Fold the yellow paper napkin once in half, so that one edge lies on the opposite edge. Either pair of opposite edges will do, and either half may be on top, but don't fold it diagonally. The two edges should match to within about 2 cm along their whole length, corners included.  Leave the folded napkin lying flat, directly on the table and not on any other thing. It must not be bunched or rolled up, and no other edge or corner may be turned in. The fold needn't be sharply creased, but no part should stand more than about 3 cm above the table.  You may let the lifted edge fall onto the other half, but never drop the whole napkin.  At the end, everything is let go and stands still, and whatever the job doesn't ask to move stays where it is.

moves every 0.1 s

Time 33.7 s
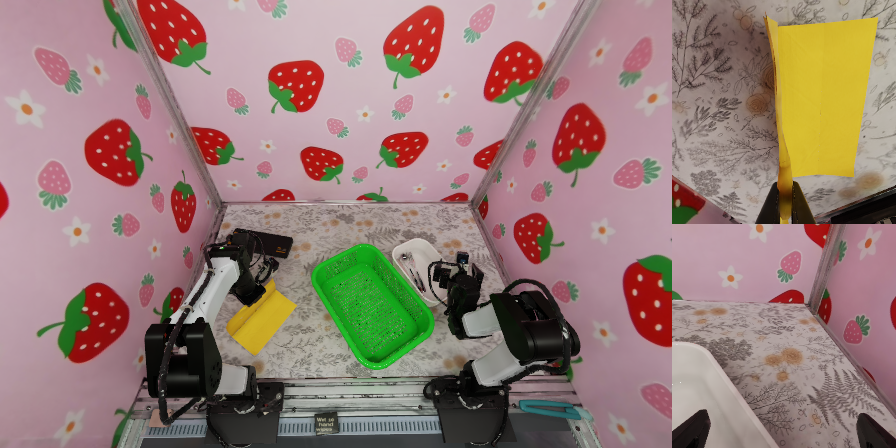C550 R596697372535521591593483468096 L432697339493600505575509434008

L516504485510494514492
L513509490512492516492
L512513492515490519492
L519519488517493521492
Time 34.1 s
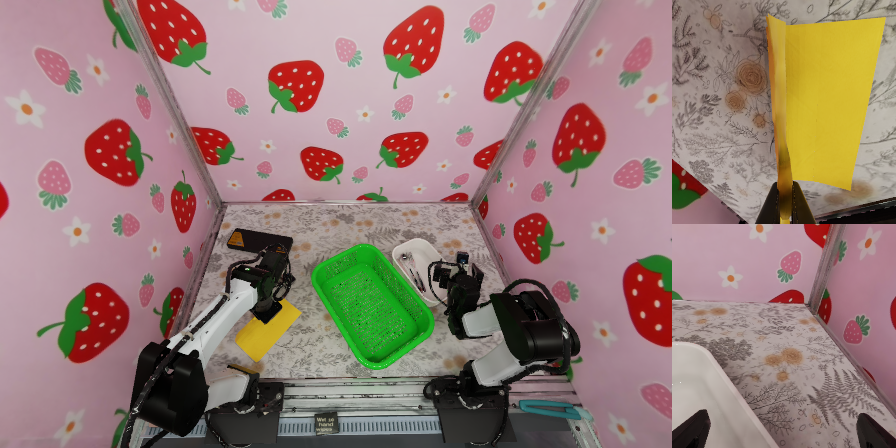C550 R596697372535521591593483468096 L441701331478596514569526433008

L517519490520491520492
L510517496522489520492
L507517499523489520492
L502511503518489514526
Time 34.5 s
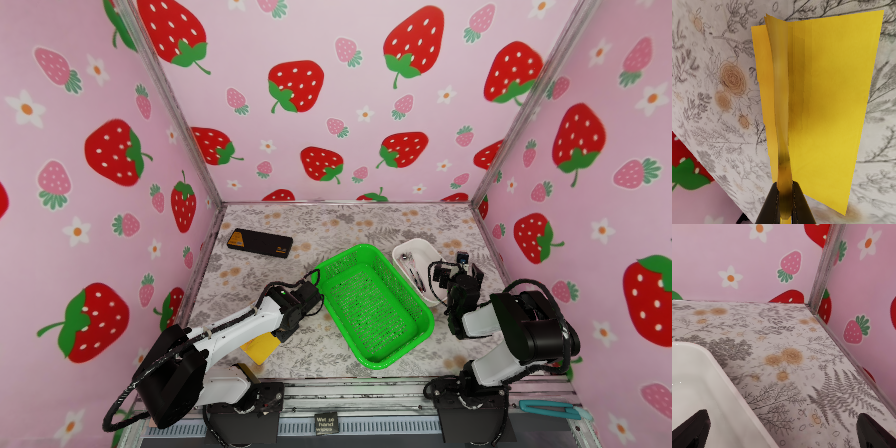C550 R596697372535521591593483468096 L447708326461588528562548437011

L499505505515490508526
L496498507512491504520
L497498504508494504500
L495489504502496500500
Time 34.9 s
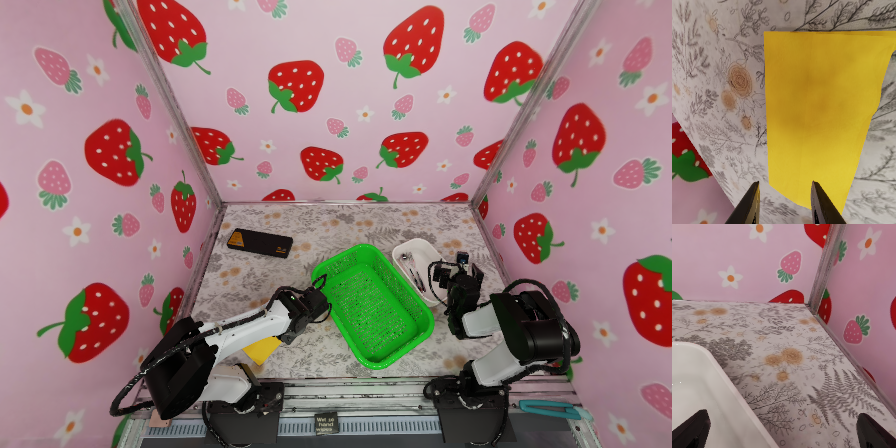C550 R596697372535521591593483468096 L449708327458585532565553446033

L493479505498497496500
L489466509493498490500
L487458512489500485500
L484461512485502483500
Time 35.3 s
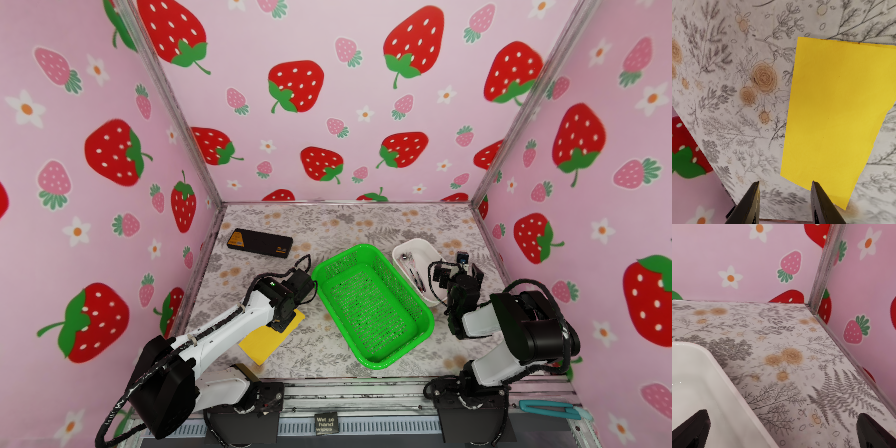C550 R596697372535521591593483468096 L444697331466590527575543449033

L484467509481505482500
L492483502484508488500
L502494498489509492500
L507503495492509496500
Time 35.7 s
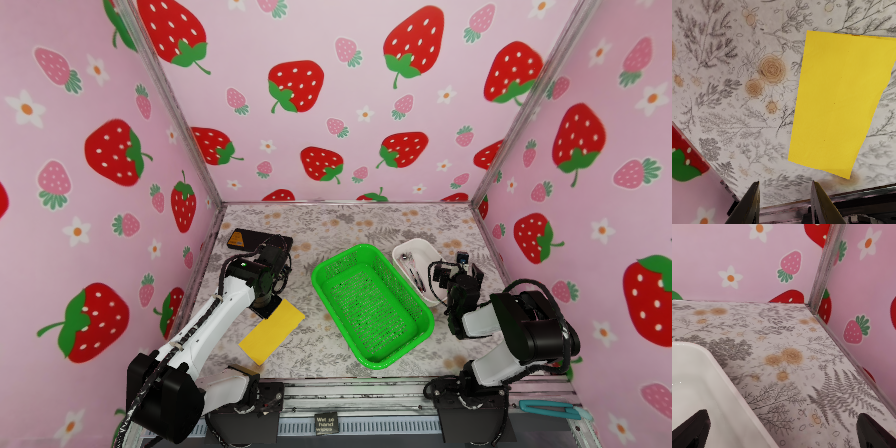C550 R596697372535521591593483468096 L440690332478596516578527443033

L505503498495505498500
L504502501497502499500
L503502502
L503501503
